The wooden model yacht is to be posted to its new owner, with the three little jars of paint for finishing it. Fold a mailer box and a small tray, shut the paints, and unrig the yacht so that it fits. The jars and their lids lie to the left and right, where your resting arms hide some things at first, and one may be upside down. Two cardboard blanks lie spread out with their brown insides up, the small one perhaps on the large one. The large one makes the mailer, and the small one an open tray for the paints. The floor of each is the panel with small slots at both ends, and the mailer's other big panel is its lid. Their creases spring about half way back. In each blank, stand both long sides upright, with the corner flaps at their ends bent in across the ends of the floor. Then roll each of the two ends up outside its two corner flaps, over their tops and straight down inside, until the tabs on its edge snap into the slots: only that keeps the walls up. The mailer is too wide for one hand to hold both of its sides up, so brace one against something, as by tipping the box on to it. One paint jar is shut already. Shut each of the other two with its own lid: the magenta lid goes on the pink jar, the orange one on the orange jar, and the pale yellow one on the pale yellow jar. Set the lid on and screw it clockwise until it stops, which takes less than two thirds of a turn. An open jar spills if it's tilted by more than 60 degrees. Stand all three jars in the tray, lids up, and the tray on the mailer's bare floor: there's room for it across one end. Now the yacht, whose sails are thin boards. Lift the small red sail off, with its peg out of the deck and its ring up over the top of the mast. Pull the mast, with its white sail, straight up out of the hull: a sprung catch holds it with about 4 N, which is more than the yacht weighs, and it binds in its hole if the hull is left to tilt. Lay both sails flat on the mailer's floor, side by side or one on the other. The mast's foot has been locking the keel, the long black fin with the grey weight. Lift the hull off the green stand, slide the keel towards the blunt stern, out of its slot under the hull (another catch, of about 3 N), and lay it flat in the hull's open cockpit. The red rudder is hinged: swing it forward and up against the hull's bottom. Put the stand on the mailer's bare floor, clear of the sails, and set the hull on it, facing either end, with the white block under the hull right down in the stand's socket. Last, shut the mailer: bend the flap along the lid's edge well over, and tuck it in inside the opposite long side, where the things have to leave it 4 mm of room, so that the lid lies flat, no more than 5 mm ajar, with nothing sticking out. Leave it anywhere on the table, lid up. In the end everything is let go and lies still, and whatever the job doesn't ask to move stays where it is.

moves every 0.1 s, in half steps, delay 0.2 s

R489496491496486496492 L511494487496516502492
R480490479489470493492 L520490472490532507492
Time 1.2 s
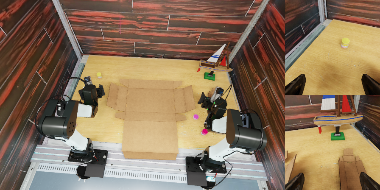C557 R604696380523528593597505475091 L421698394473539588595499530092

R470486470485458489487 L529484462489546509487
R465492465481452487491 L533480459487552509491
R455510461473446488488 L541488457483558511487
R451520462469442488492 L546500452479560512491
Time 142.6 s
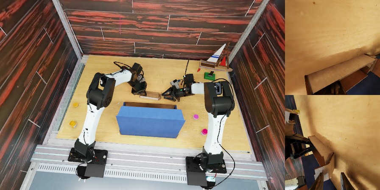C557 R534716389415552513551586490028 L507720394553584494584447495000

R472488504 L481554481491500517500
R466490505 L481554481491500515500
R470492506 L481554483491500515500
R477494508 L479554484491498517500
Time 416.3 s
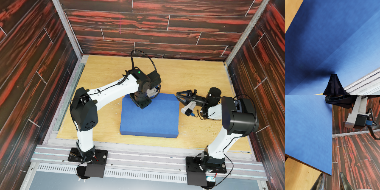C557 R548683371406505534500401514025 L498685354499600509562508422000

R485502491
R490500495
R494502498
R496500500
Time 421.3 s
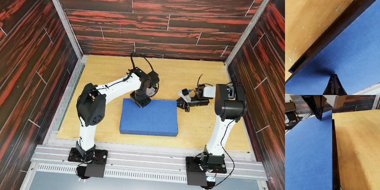C557 R544703367403526502505508600002 L497695359497600500567501426000

R502504480478502502499 L504508500
R502504480478502502499 L504508500
R503504482478502502499 L504508500
R503504482480502500499 L502506502
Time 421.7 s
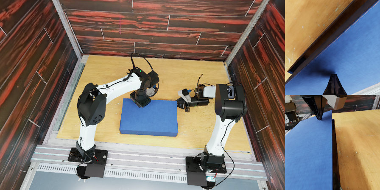C557 R544703367403526502505509599002 L497696359497600499567501426000

R501504484482502499499 L502508502
R501506486484502499499 L502508502
R501506490488500499499 L500508502
R499506490488500499499 L500508502
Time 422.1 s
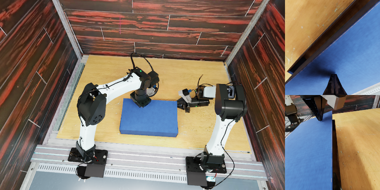C557 R545703366403525502505513599002 L497695359498600498567500426000

R499506492490500497499 L500508502
R499506492492500497499 L500508502
R499506492492500497499 L500510502
R499506488492500499514 L500510502
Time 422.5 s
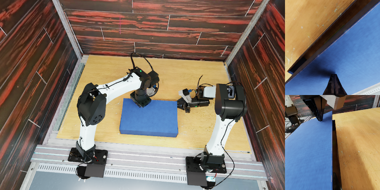C557 R545703365403524502505514599002 L498695359498600498567500426000

R499506484490500499508 L500510502
R499506490 L502510504
R498510500515496493500 L500512506
R496510504524494494500 L498516506
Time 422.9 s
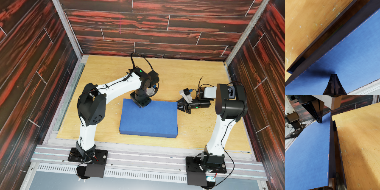C557 R545702363403522502508527596011 L498695358499600497567499426000

R494510506525492492500 L498520506
R505506508527492492500 L499526508
R515504507525492492500 L499530508
R523502506528492494500 L499530508
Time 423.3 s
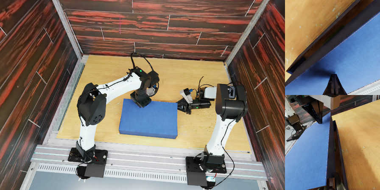C557 R546702362402522502509531595009 L498695358499600497567499426000

R527498510532492494500 L499528508
R529496516538492495500 L496522506
R532492524544492497500 L494516506
R533490532548492498500 L494522506502498502500
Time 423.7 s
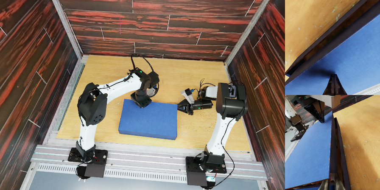C557 R549703360403524499509538592009 L498697359499600497567498426000

R531486540554494498500 L492528507
R527484544556496500500 L492528505
R518484545558496500500 L492524505
R510488545558498500500 L492518503
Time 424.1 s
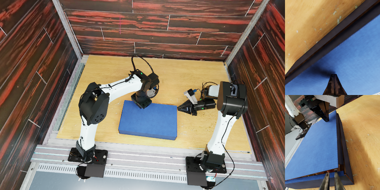C557 R553703358403525495507543590009 L499701359500600497568498426000

R505492544558498500500 L492516501
R506492546558500500500 L490516501
R506492548558500500500 L490516499
R506492548558500500500 L490522499
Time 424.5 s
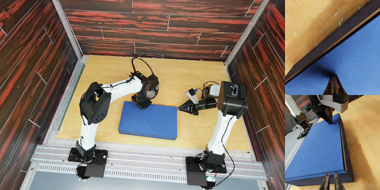C557 R554702358403525494506543590009 L499704360500600498568498427000

R506494548556500500500 L490522499
R503494542550502500500 L490520499
R502496532540502501500 L490520499
R502498522530502500500 L490520499
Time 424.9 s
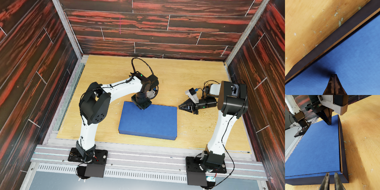C557 R554702360403526496505535594009 L499704360500600498568498427000

R501498516522500498500 L490520499
R501500510514500499500 L490520499
L490520499
L490520499
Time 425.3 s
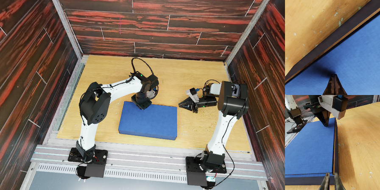C557 R555701364403525500506521598009 L499704360500600498568498427000

L490520499
L490520499
L490520499
L490520499
